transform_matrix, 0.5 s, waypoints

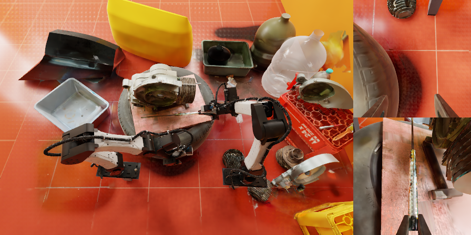R 319 -89 286, 3 88 -47, 93 15 34, 12. L 71 14 273, 4 -54 -84, -100 -9 1, 56. Camera -177 8 1176, 46 3 -89, 7 -100 0
right matrix: -0.365 0.930 0.034 0.319 0.453 0.146 0.879 -0.089 0.813 0.336 -0.475 0.286; gripper: 0.012
left matrix: 0.078 -0.996 0.044 0.071 -0.835 -0.090 -0.542 0.014 0.544 0.006 -0.839 0.273; gripper: 0.056

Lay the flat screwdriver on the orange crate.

right matrix: -0.363 0.839 0.406 0.178 0.398 -0.254 0.881 -0.133 0.843 0.481 -0.242 0.417; gripper: 0.000
left matrix: 0.079 -0.996 0.044 0.071 -0.835 -0.090 -0.542 0.014 0.544 0.006 -0.839 0.273
